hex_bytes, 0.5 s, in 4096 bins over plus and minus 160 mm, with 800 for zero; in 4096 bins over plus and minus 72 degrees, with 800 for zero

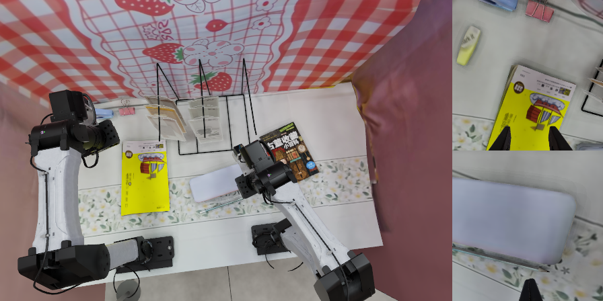R 64 825 79, -25 97 1, 88 22 42, 0. L -335 724 198, -2 97 25, 91 -8 40, 35. Camera 910, 0 98 22, 100 0 0

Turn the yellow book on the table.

7D421A9B88977C57D6FFF88B8D6C2284074E6B1FFF
